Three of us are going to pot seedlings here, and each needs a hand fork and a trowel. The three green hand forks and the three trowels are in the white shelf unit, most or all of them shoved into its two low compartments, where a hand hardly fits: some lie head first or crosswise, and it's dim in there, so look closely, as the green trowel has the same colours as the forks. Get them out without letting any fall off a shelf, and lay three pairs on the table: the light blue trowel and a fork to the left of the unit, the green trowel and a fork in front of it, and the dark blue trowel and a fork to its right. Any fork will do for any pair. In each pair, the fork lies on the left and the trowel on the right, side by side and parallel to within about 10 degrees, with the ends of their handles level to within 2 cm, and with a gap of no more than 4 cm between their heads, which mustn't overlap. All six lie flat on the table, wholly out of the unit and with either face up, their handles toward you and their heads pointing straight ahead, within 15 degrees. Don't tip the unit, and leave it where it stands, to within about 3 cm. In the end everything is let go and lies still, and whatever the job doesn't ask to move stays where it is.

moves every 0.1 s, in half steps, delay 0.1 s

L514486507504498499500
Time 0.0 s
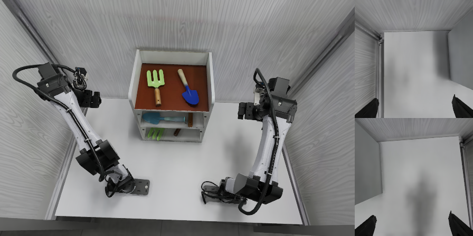C560 R579668354506589544599499487092 L411667364504588547600500491092

L526470515508496500500
L548444525515492501500
L564416532523488501500
L577392535529484502500
L585384534533478501500
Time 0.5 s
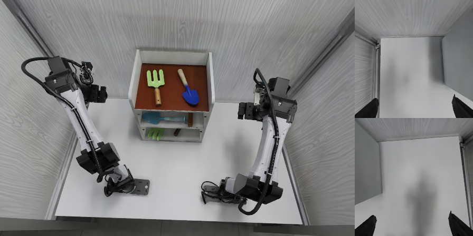C560 R579668354506589544599499487092 L421659370503585553600501492092

L590384532535476499492
L590392531534472497492
L577410529530472496488
L563432530525472495492
L551448530522472498500
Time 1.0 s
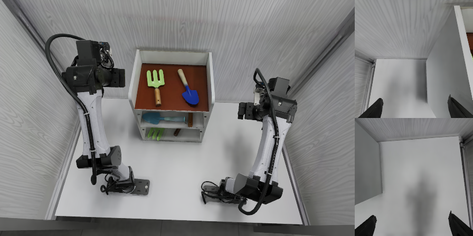C560 R579668354506590544599499487092 L443642377500574568600502498078

L555456530522474499492
L559458529522474499492
L559460529522474499500
L535466523520476500500
L535472523520478500492
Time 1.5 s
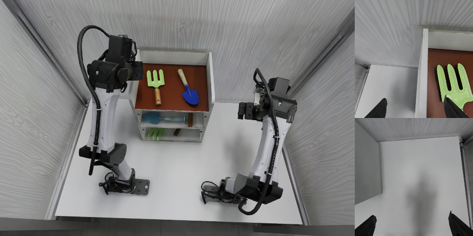C560 R579668354506590544599499487092 L459639383494568573600503505070

L545474521520478500492
L564478526520480500500
L543480522518482500500
L541482522520480500500
L549480519522480499500
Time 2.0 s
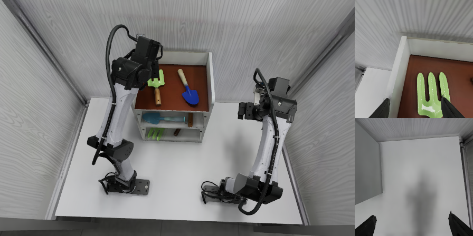C560 R579668354506590544599499487092 L471639387488563577599504512063

L566488521520482500500
L547490521518484500500
L545490519520482500500
L550488514522482499500
L567498517522484499500
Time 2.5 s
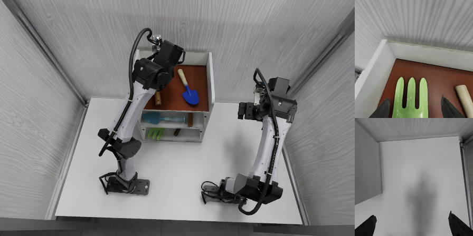C560 R579668354506590544599499487092 L485641390483557581598506517063

L549496519518486498500
L544496515520484498500
L543490512522484498500
L549490508522486498500
L543492510520488498500
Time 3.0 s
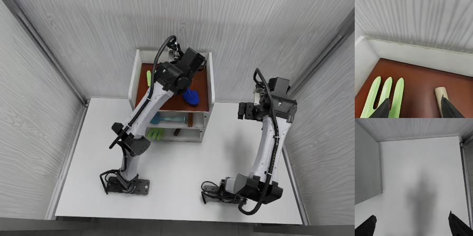C560 R579668354506590544599499487092 L498646393478551583597507522063

L526488509518490496500
L520482506518490496500
L517482505516492497500
L520488506514492497500
L520490506514494497500
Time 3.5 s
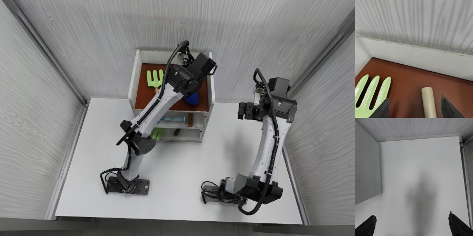C560 R579668354506590544599499487092 L504648394475547585597507525063

L517486505514494497500
L515488501512494498500
L517494503510494500500
L517494503510494498500
L511486502510496498500
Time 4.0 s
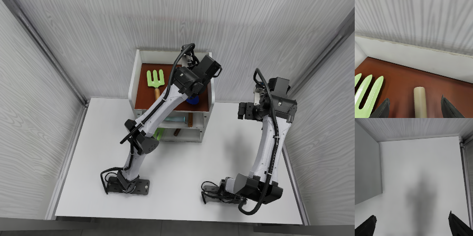C560 R579668354506590544599499487092 L507649395474544586596506526063

L502482500509496496500
L498478498509496496500
L500478498509496496500
L500478498509496496500
L500480500507498496500
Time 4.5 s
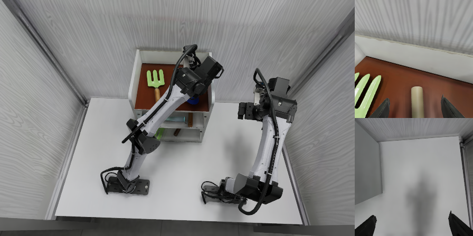C560 R579668354506590544599499487092 L508648395473543586596505528063

L500490500
hold
hold
hold
hold
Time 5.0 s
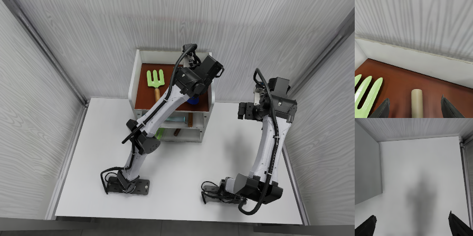C560 R579668354506590544599499487092 L508647395473541587596504528063

L504512497494500499500
L507524496489500496500
L510546498482500493500
L514568499475500489500
L512570500473502487500
L508564500474502485500
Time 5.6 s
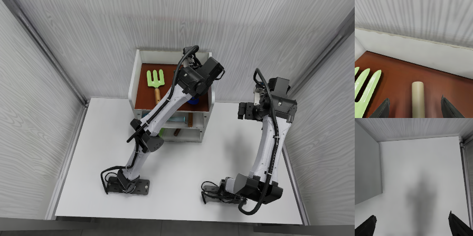C560 R579668354506590544599499487092 L509654394473550582596506528063

L504552499479502488500
L498550498482500493500
L492530500489498494500
L485506499493498493500
L483504497493500495495
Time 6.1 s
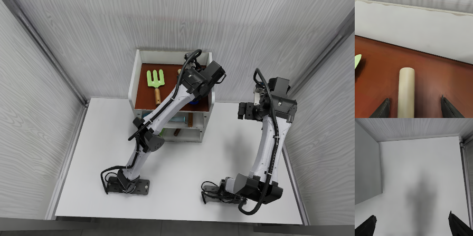C560 R579668354506590544599499487092 L512661394475556579596504528063

L483504497493500495495
L483504497493500497492
L481504498493500497492
L485502499494500499492
L491502498496500499492
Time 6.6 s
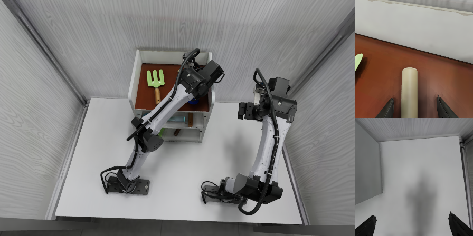C560 R579668354506590544599499487092 L510661393476558578596503528050

L498502498498500500492
L500502500498500498492
L502502500498502500492
L504502499500502498492
L506502501500502498492
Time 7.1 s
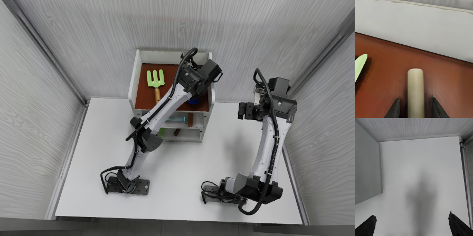C560 R579668354506590544599499487092 L509661393475559577596504528035

L506502501500500500492
L506502501500500500492
L504502501500500500492
L503502504502500502492
L503502504503498504492
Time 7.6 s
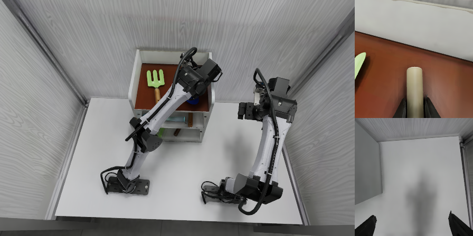C560 R579668354506590544599499487092 L509661393477560577596502527020

L501504504501498504492
L498502502501498504495
L498502502503498504495
L500502502501498504506
hold
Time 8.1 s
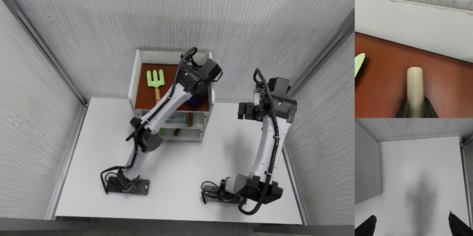C560 R579668354506590544599499487092 L509661393476559577596503528019

L498494492505500503500
L498484482507500503500
L495472466509500502500
L497458454513502502500
L495444446516502501500
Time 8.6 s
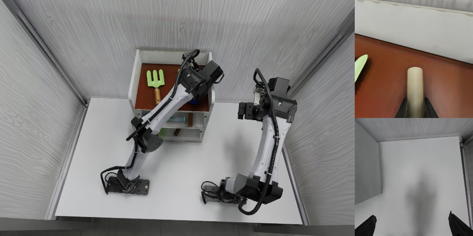C560 R579668354506590544599499487092 L510661392472555579596507529019

L489432445520502498500
L484436460518498496500
L481448475513498495500
L483458485509498494500
L485462487509500492500
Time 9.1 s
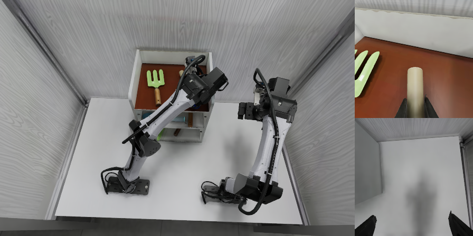C560 R579668354506590544599499487092 L510657387472550582596508528019

L487462486508500490500
L487464486509500492500
L489468488507500493500
L494480491505500495500
L499494496
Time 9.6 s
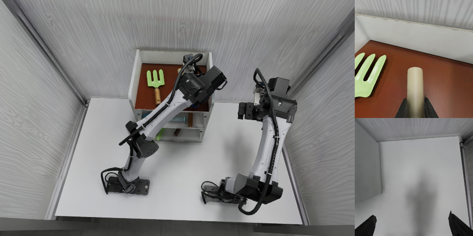C560 R579668354506590544599499487092 L508652385473548583596504529019

hold
L502506502
L502504502
L502504502
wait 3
L494496499499502506500
L487490498498502513500
L475476497501504522500
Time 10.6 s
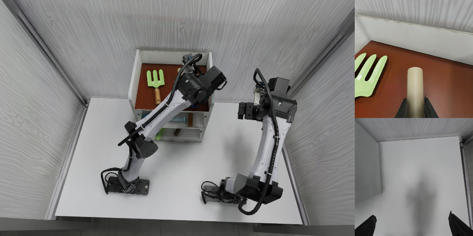C560 R579668354506590544599499487092 L508652385473548583596504528019

L465464497501506533500
L454454495503508542500
L443446491502506551500
L442448487501506555500
L449456488500504559500
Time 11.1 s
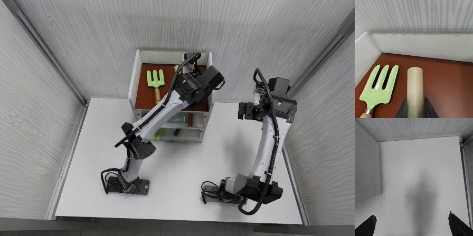C560 R579668354506590544599499487092 L502646384467540586594525524019

L456470487499502564500
L462478485497502564500
L471482477499502564500
L477482470498504562500
L484488460500506559500
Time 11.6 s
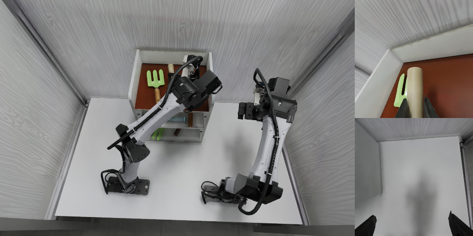C560 R579668354506590544599499487092 L495643380457527586578558521019

L487494456502506559500
L497510445503510553500
L504522438503514546500
L507522445503514534500
L509522445503516526500
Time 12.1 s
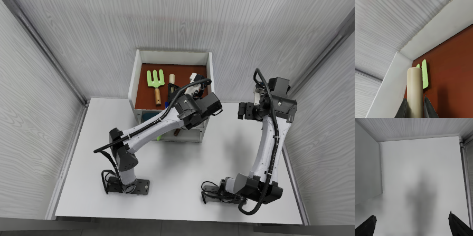C560 R579668354506590544599499487092 L496648368460514590558580514019

L512526440504518520500
L514530440504520518500
L522526436506524509500
L525520432505528505500
L523512432502528502500
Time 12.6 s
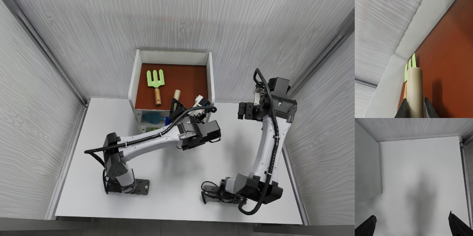C560 R579668354506590544599499487092 L500655355475509596549587504019

L523510432500530498500
L525516432495530497500
L522516438493528497500
L527528441487526495500
L528542439478528494500
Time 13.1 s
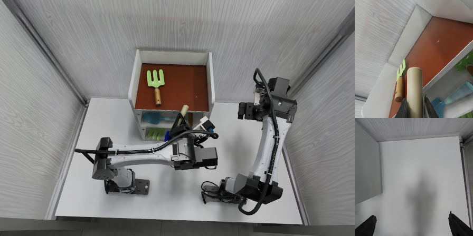C560 R579668354506590544599499487092 L506657340497511599551586492019

L525540452478522494500
L528550457472522492500
L532560459466524493500
L524552468474520501500
L525558472471522506500
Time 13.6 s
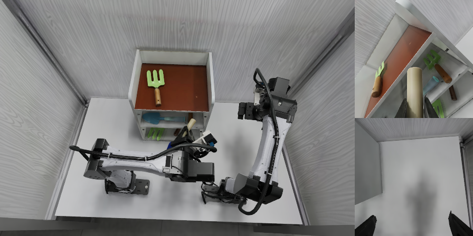C560 R579668354506590544599499487092 L512665331515525596557577471019

L535566472466526503500
L541578471460532502500
L541582473458536505500
L541586479459540508500
L542588485459542508500
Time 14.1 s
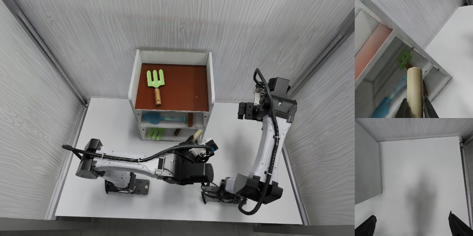C560 R579668354506590544599499487092 L521677326535543583557561445019

L539590492459544508500
L539592492460546506500
L537592490460550504500
L536592486462552502500
L534592485461554498500
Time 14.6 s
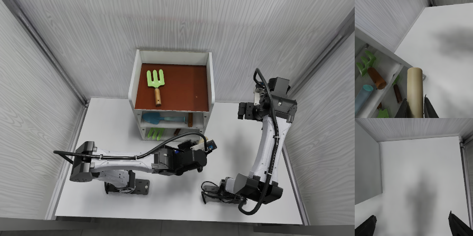C560 R579668354506590544599499487092 L527693327553558562545543422019

L533590481462556495500
L527590480462556495500
L526590476464558493500
L521594475463558491500
L516606470464560493500
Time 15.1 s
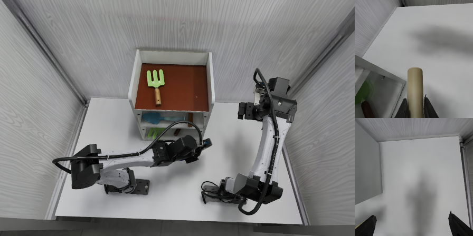C560 R579668354506590544599499487092 L532709330571561535527522406019

L510582467471550498500
L505578464475544497500
L506574470480540490500
L499586478478538492500
L493596475479532498500
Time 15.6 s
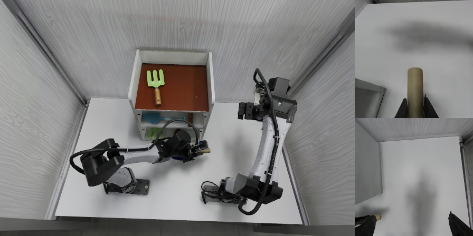C560 R579668354506590544599499487092 L533725328579561511508508401019

L495588475483528497500
L495574475487522498500
L492564479490516502500
R493508495500494500500 L495548485492512502500
R486514491500486500500 L496540491494510501500
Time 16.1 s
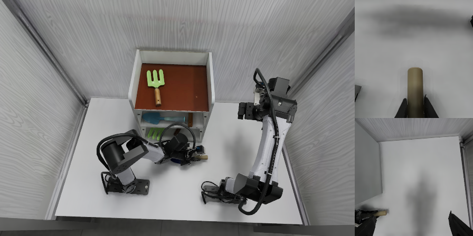C560 R579669354506590544599499487092 L533738326580560501499503400019

R474528483500474500500 L496530491494508501500
R463532479502464500500 L494522491494508501500
R454538473502454502500 L494514493494508501540
R449544470502448502500 L496512493494508501540
R445548469502442502495 L496512493494508501525
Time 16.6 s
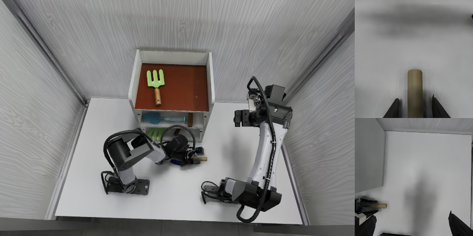C560 R573677349498591542600500506092 L533741325580560500499503400058

R443550469504440501495 L497512495494508501506
R441550469505438503494 L495498495496506501500
R438552468505438503494 L497480496
R436552468507438503494 L494452499
R438552468507438503494 L491430504
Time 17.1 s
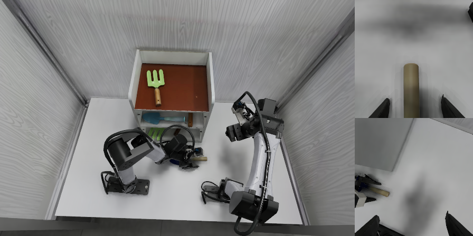C560 R563689342483591538592501539081 L529742323577563495496498400063

R443548471507442505494 L479412515504498491500
R450542476507448505494 L470406521506496489500
R455538479507454505494 L463410520506494489500
R455534479507456505494 L453424520506490491500
R457534478505458505494 L445436520505486493500
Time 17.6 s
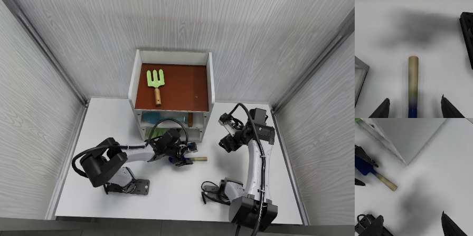C560 R555698336471590532577502564071 L520728326578563499502497400063

R457534480505460505494 L435446520502482498500
R467524486505468505500 L449464510502488498500
R466526484505468505494 L445472511502484500500
R464528485505466505494 L433480512498480502500
R460536482503462505495 L421480514498474502500
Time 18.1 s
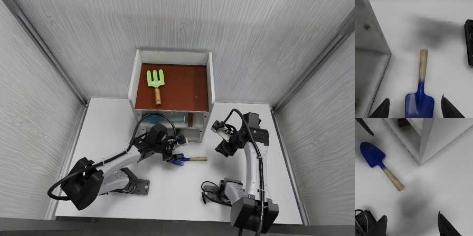C560 R549705333465590526563502578061 L506721329576564510516496401063

R467526486505470505500 L448482513500482500500
R464528485503470505500 L447486509500480500495
R460534486503466505500 L434492507496476503495
R458538484501464506500 L429486511500474502500
R456542483501462506500 L431486510500472502500
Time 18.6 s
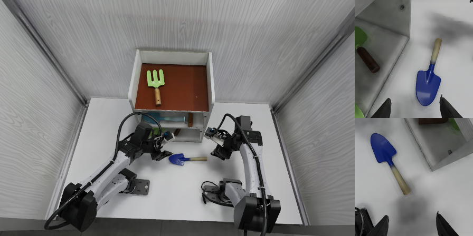C560 R543712330460589520547501589059 L491718332571566523536494407060

R456542483499462506500 L437488509500474502500
R460540482499464506500 L443486510502476502500
R469528486499474506500 L463486508504484499500
R473522487499478506500 L471482506506488499495
R473520489500478508500 L474484503504490499495
